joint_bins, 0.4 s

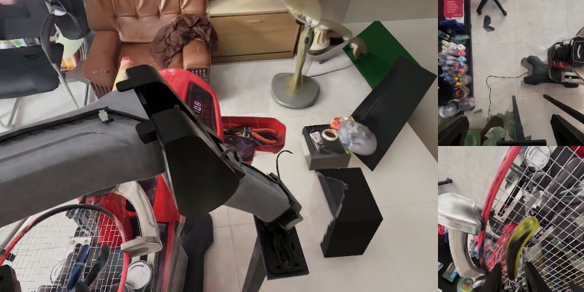R joints 21 124 125 -85 0 84, 408 -69 1099, 9 6 -99, -88 -45 -11, 27. L joints 12 77 98 -85 7 12, 272 270 1240, 44 -2 -90, -3 -100 1, 92. Camera 148 -2 1508, -8 -62 -78, -99 12 0

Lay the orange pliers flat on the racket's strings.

126 95 122 131 128 128 77 128 128 128 128 128 128 255
